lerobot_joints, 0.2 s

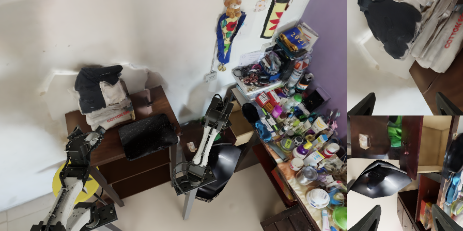R joints -47 126 55 6 6 -53, 269 -562 419, 21 -37 -91, 4 -92 38, 70. L joints -23 54 31 4 -15 55, 328 162 738, 95 -11 -30, -32 -47 -82, 81. Camera -297 -27 1678, 50 -20 -84, -36 -93 0
{"right_j1.pos": -47.1, "right_j2.pos": 126.2, "right_j3.pos": 54.8, "right_j4.pos": 5.7, "right_j5.pos": 5.5, "right_j6.pos": -52.8, "right_grip.pos": 75, "left_j1.pos": -22.6, "left_j2.pos": 53.5, "left_j3.pos": 31.3, "left_j4.pos": 4.0, "left_j5.pos": -15.2, "left_j6.pos": 54.6, "left_grip.pos": 86}

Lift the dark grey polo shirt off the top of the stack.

{"right_j1.pos": -48.5, "right_j2.pos": 144.0, "right_j3.pos": 66.4, "right_j4.pos": 15.0, "right_j5.pos": 12.2, "right_j6.pos": -56.6, "right_grip.pos": 75, "left_j1.pos": -26.0, "left_j2.pos": 61.1, "left_j3.pos": 25.3, "left_j4.pos": 31.2, "left_j5.pos": -14.9, "left_j6.pos": 68.8, "left_grip.pos": 85}
